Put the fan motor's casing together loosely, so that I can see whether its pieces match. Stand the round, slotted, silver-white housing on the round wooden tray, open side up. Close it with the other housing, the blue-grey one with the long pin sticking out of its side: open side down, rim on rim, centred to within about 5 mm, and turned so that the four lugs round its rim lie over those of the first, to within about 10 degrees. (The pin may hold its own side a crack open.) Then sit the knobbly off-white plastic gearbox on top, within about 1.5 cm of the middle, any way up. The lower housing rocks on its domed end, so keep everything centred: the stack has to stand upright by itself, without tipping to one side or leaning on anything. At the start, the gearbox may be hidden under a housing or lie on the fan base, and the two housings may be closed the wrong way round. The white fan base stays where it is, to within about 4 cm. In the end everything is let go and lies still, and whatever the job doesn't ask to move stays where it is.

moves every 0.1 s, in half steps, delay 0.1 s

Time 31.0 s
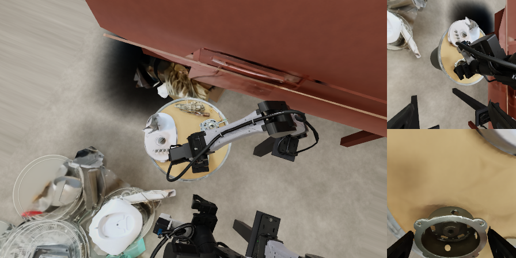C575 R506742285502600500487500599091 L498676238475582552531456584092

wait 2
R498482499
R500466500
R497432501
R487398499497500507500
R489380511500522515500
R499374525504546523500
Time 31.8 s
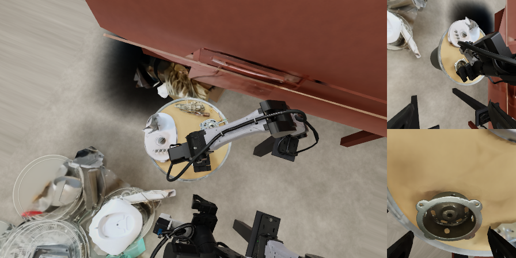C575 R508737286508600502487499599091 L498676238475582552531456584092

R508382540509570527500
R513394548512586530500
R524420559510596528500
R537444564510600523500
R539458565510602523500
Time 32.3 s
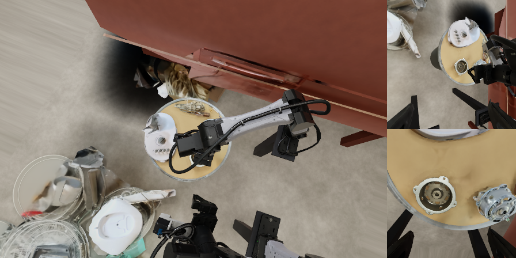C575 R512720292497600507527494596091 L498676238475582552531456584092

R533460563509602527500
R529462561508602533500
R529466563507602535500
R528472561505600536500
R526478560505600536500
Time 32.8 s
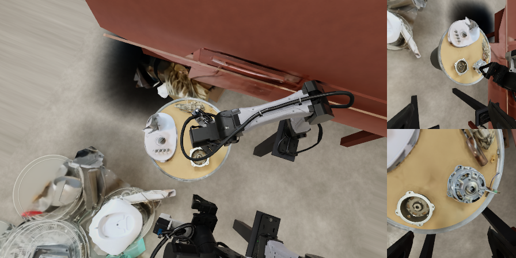C575 R519717302490598517576496565091 L498676238475582552531456584092

R520486553504594534500
R514492546504586534500
R504506538502564527500
R499514534503544520500
R500506526503528514500
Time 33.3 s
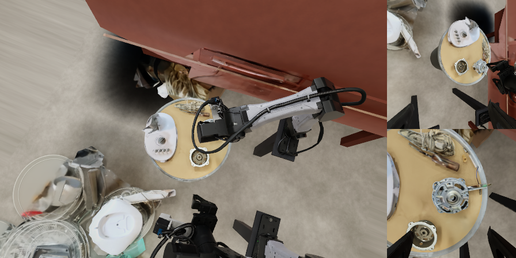C575 R521720309485595526597509523091 L498676238475582552531456584092

R503494519503518510500
R503486514501512507500
R501486513501508507500
R499486513501508507500
R500486511501506507500
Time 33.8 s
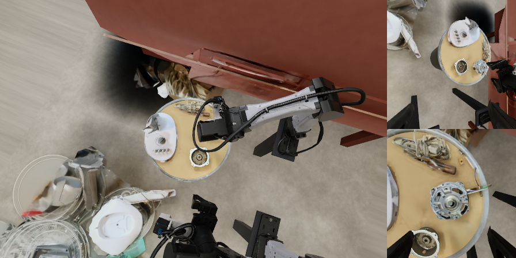C575 R522721311485595527598511516091 L498676238475582552531456584092

R501486509501506507500
R500488506502504505500
R500494504
hold
hold
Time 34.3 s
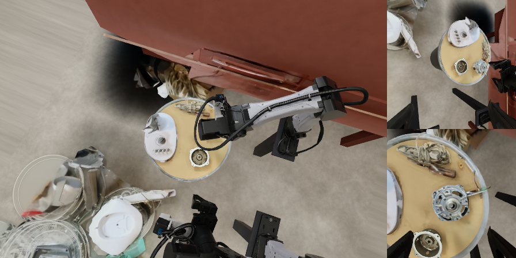C575 R522720312483594529598514514091 L498676238475582552531456584092

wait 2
R497518503
R493536508501498503500
R492554514
R496558516
R497554514502496494500
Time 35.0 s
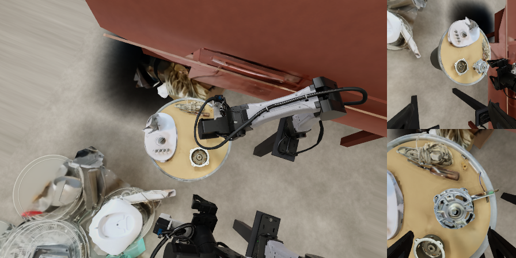C575 R520724314479593529598518512091 L498676238475582552531456584092

R501544507504494491500
R504542506502494490500
R500540506501494492500
R500542506502494490500
R502540505502494490500
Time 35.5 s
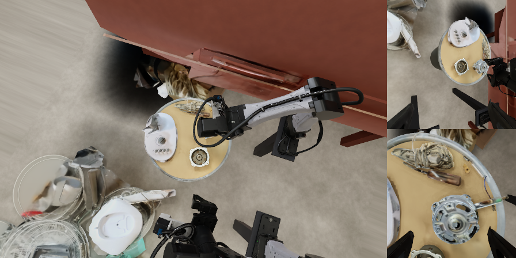C575 R518730316478593529597520511091 L498676238475582552531456584092

R501536503502494490500
R501534503502494490500
R500536504501496492500
R502536505501496492500
R506532502502496490500
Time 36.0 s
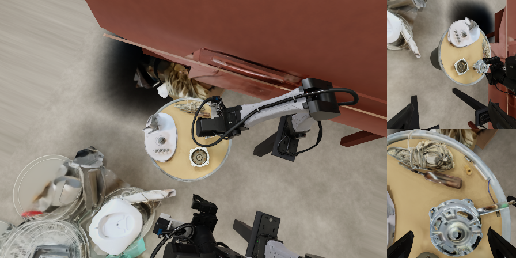C575 R518733317478593530597519512091 L498676238475582552531456584092

R504526500502494490500
R504522500501494492500
R503520499501494492500
R505520498501494492500
R504518500501494492500
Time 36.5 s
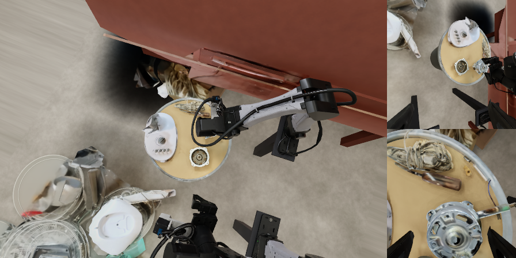C575 R518735317479593530598519512091 L498676238475582552531456584092

R503514499500496494500
R503510499
R501504498
hold
hold
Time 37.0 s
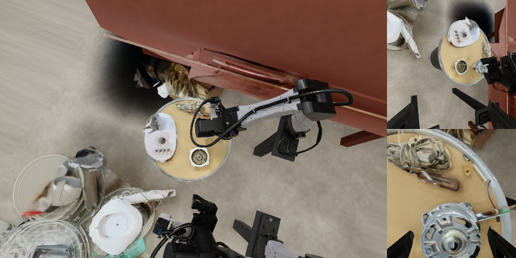C575 R518737317481593530598516514091 L498676238475582552531456584092

hold
R499500497498500499462
R499500497498500499462
R499500497500500500481
R499500497500500500485
R499500497498500499485
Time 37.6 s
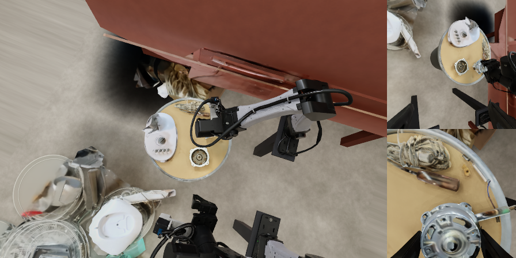C575 R518737317481594530598515514069 L498676238475582552531456584092

R499500497498500499485
R499478497
R498456499
R490420492499488502490
R477390487501478507490
R467392470503450510490
R464404455503426510490
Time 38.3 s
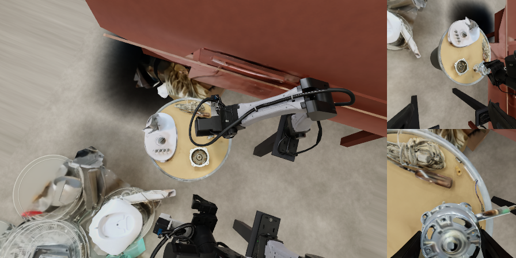C575 R520730317487595529598507519069 L498676238475582552531456584092

R470434441505408504490
R474452431509398499490
R471466428510396502490
R466472424511394504490
R468484423513394505490
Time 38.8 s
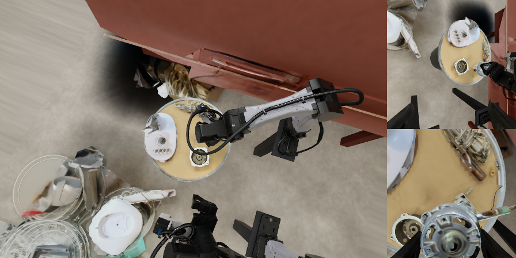C575 R516724307476595521573504568069 L498676238475582552531456584092

R474498421516394504490
R479518423516404502490
R484536427516414498490
R487544441512442496490
R491546453509466495490
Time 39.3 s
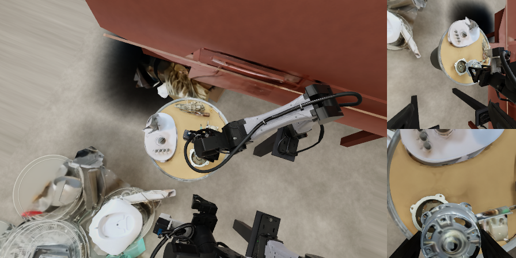C575 R509727292463592510524499597069 L498676238475582552531456584092

R497526471503482497490
R499510482500490500490
R498496488499494504490
R497494490499496504490
R499494491
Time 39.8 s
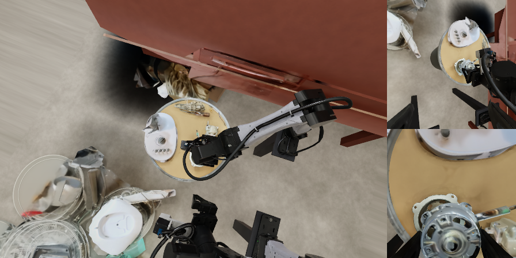C575 R508732289465593510514495599069 L498676238475582552531456584092

R499494491
R499494491
R501494492
R501496496
R501496498
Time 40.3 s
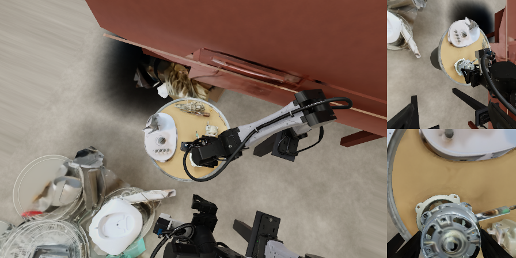C575 R508732288464593509513495599069 L498676238475582552531456584092

R500494500
R500494500
R500494500
R500494500
R498494499
R498494499
R498496499
hold
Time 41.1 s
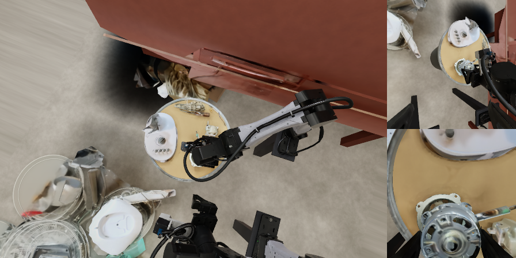C575 R508732288464593509512496599069 L498676238475582552531456584092

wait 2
R493494491500500504490
R485492483
R486492486
R480492490502502505490
R476492490501502507490
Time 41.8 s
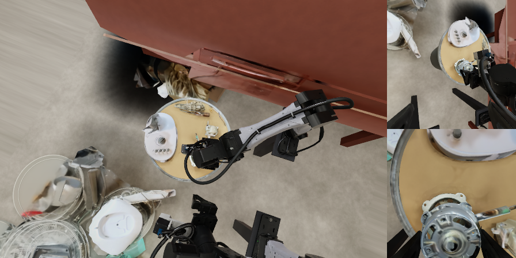C575 R508732286463593507510496599069 L498676238475582552531456584092

R476492490501504507490
R476498495502504505490
R478502500503506503490
R478506502503506503490
R480512503503506503490
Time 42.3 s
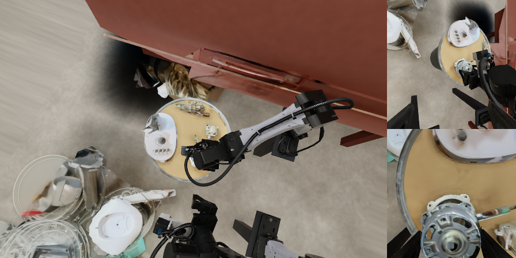C575 R507731284462592506509497600069 L498676238475582552531456584092

R481516503503506503490
R487520506504506500490
R493522508506506496490
R494524509506506496490
R494520509506506496490
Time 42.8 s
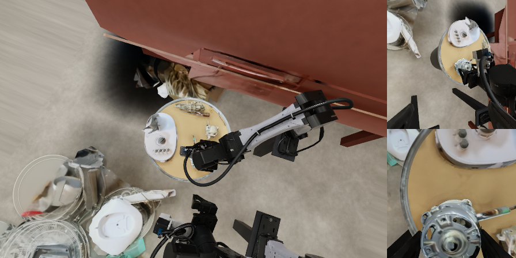C575 R506731284459591506509498600069 L498676238475582552531456584092

R494518509505506498490
R495518507505506498490
R495514507503504497490
R494506504
R493498501
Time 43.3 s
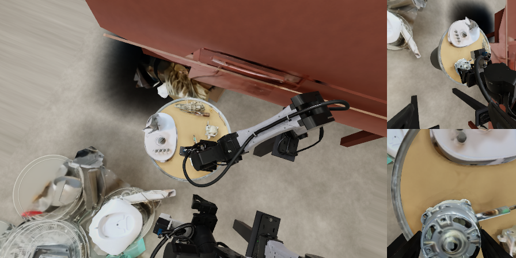C575 R506734284461592508511496599069 L498676238475582552531456584092

R494494500
R494492500
R496494500
R497496501
hold
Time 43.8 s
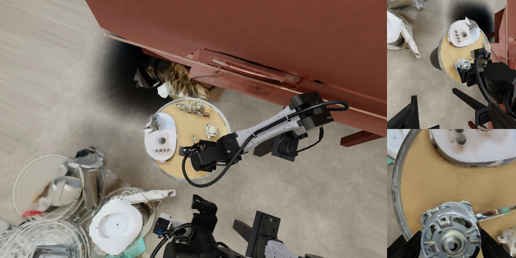C575 R505734284461592508511496599069 L498676238475582552531456584092

hold
hold
R499500502
R500502504
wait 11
R503502499
hold
hold
hold
hold
hold
R502504501
R503508503
R503508503500502500524
R503508503500500500524
R504508501500500500516
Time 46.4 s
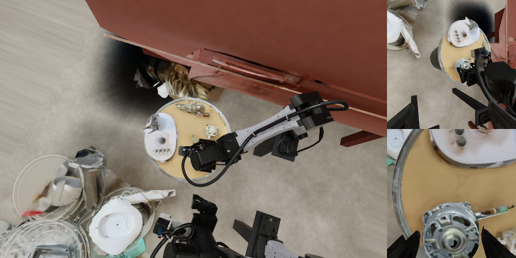C575 R505734284460591508511496599083 L498676238475582552531456584092

R506508502
R506508502
R506506502
R511490500
R516472498
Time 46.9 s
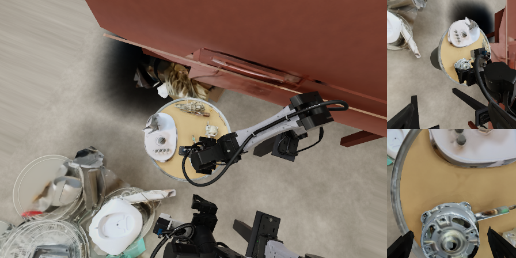C575 R505734285460591508511496599091 L498676238475582552531456584092

R527442496
R533410492
R528394505491524505500
R519392512485546505500
R506410524481568505500
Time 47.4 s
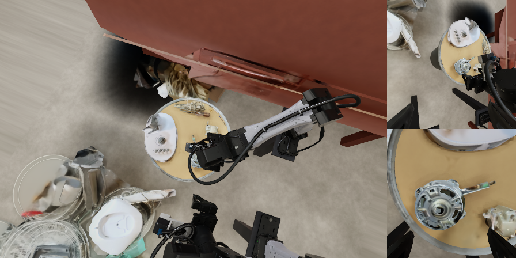C575 R514727288469594511515493599091 L498676238475582552531456584092

R501428535478582506500
R497448544480592507495
R497458546481596505495
R496466543483596506495
R495478545486598503500
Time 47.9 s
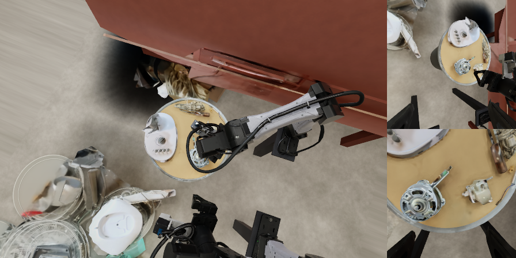C575 R518718296480597516559499580086 L498676238475582552531456584092

R496492543487598501500
R496500543489598500500
R494502541493598501494
R495504539495598502494
R492510531497590503494
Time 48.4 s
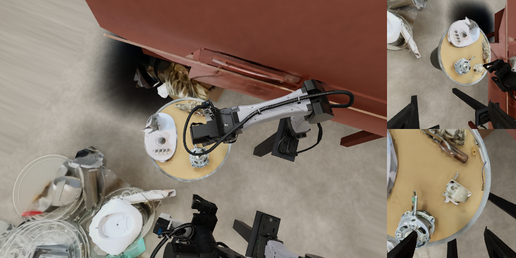C575 R520719306495598520594498533081 L498676238475582552531456584092

R492512525499584502500
R491520516501560503500
R491526512500542504500
R493516506500524504500
R499512504501514503500
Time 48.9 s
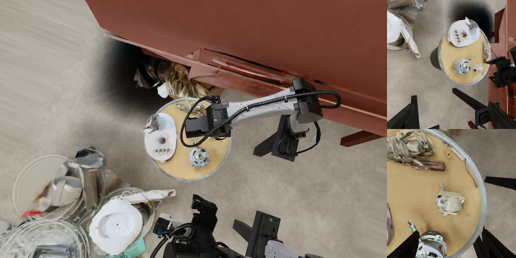C575 R519723311503598520600498495077 L498676238475582552531456584092

R504510501501508498500
R504508501501506498500
R502506501501506498500
R502506501501506498500
R502506501
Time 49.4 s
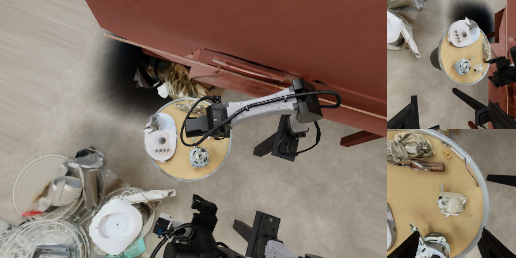C575 R519724311503598520600499491077 L498676238475582552531456584092

R502504501
hold
hold
hold
R501520507501504498500
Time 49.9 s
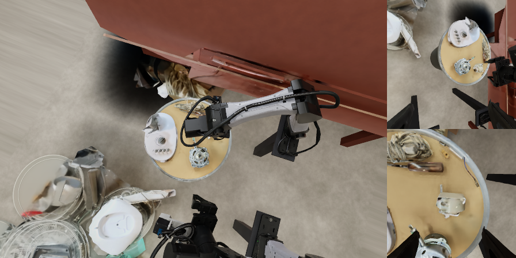C575 R519725311503598520599499489077 L498676238475582552531456584092

R500538511501510498500
R500554515501514498500
R502556516501512498500
R501548513500510500500
R501528507
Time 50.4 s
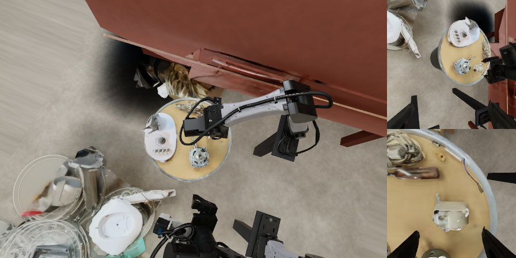C575 R520734313506598520598498483077 L498676238475582552531456584092

R500522504
R499520504
R500522504
R502522505
R500518504
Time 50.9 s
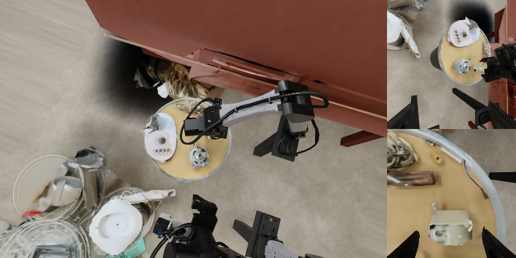C575 R520739315506598520598498480077 L498676238475582552531456584092

R499516504
R499516504
R499518502
R499512502
R500506500
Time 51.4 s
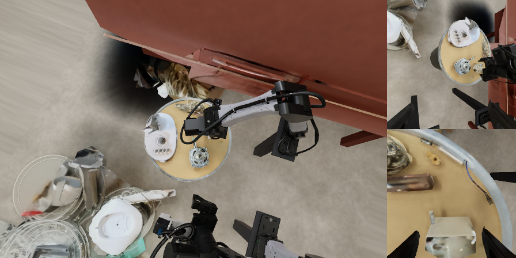C575 R520742315506598520598498479077 L498676238475582552531456584092

hold
hold
hold
R498500499501496503461
R498500499500496500461
R500498500500496500481
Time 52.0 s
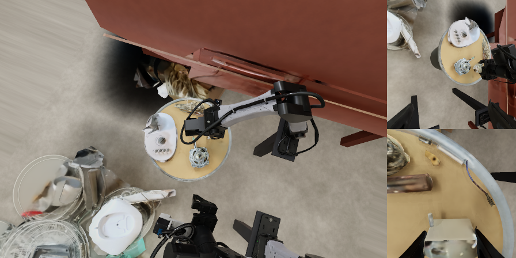C575 R520743315506598520598498479056 L498676238475582552531456584092

R498498499500498500482
R500498500500498500482
R500498500500498500482
R498478499
R498458499
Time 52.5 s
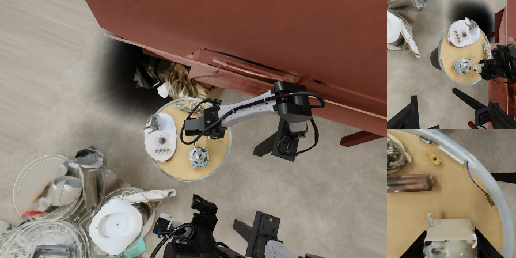C575 R520743315506598520598498480056 L498676238475582552531456584092

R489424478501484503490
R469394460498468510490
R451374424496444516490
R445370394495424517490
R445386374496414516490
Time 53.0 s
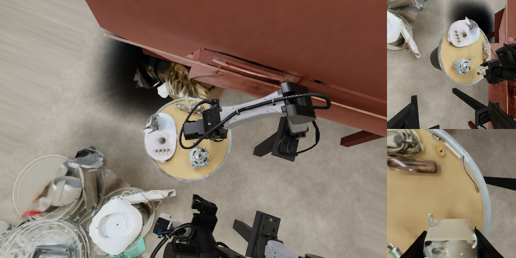C575 R520731309508598521600493499054 L498676238475582552531456584092

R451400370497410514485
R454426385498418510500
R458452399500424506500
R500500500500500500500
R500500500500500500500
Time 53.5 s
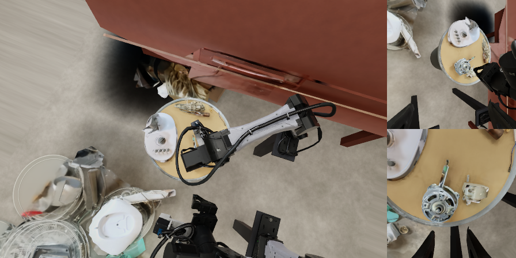C575 R512717286492598517587499549038 L498676238475582552531456584092

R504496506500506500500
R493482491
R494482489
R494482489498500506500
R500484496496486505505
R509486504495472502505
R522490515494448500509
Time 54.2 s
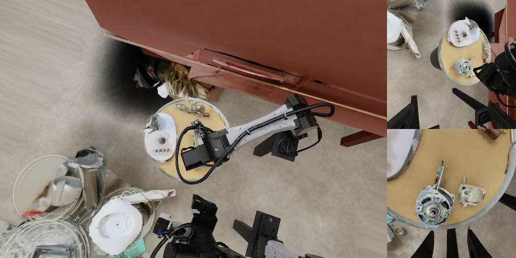C575 R513719288494598518587496550040 L498676238475582552531456584092

R533492524492428499506
R535492531490414498509
R538494530493406497506
R535496525494400500509
R533500520495396502506
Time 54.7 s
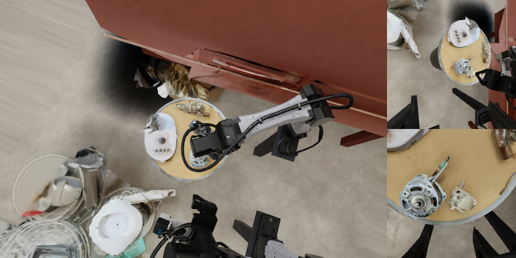C575 R519720293489599510556498583054 L498676238475582552531456584092

R531500519496396505509
R529502518497394507506
R525504514498398510506
R522504511500402511500
R516504502500416511500
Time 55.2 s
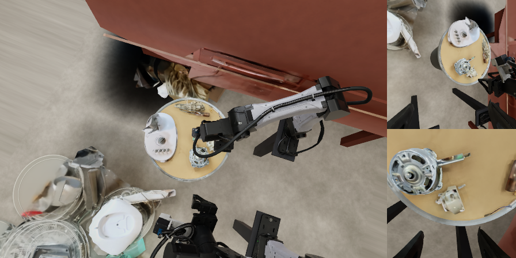C575 R524722299484599500499500600066 L498676238475582552531456584092

R510504497498432510500
R507500494497456507500
R504496495496474505500
R502492494496488505500
R501492496496494505500
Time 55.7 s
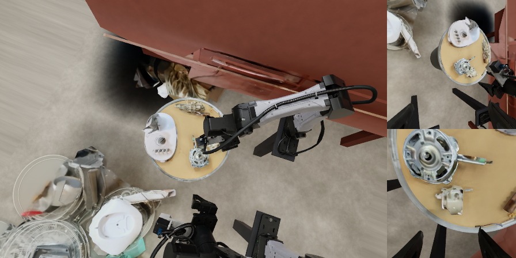C575 R526724299482598495465498594067 L498676238475582552531456584092

R501492496494498504500
R501492496494500504500
R501492496
R501496498
hold
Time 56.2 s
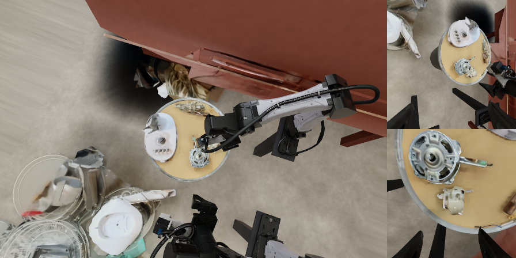C575 R526722299480598493463499593067 L498676238475582552531456584092

hold
hold
hold
R497516501
R497532503501500498500
R496550505502500494500
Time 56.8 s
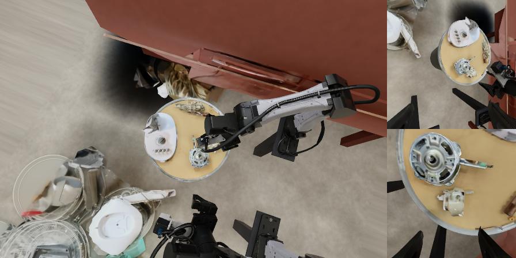C575 R525723299479597492464500593067 L498676238475582552531456584092

R496562505501500492500
R499554504502500490500
R504554501502500490500
R498548499502498494500
R500550500501498492500
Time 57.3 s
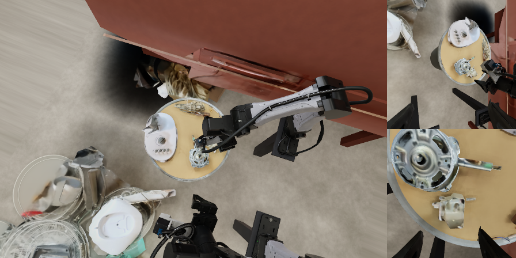C575 R523731299479597492464500593067 L498676238475582552531456584092

R504540500502498490500
R503534499501498492500
R500532500
R501534498502498494500
R503536499503500493500
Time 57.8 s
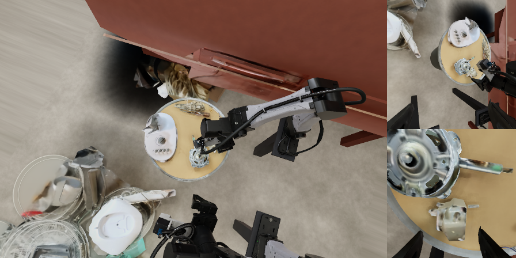C575 R523736299479598492464500593067 L498676238475582552531456584092

R504530500502500494500
R504530500502500494500
R503530499503500493500
R503528499503500493500
R504522500503500493500
